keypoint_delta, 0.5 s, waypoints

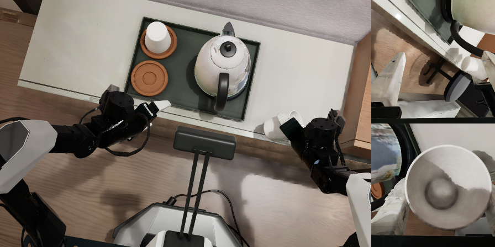R 271 1200 187, -19 77 60, 61 57 -54, 74. L -74 1151 207, 58 72 38, 57 -69 45, 88. Camera 1596, 0 99 16, 100 0 0

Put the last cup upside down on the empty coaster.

R474497463509512479437475513 L526513471501488508534492467
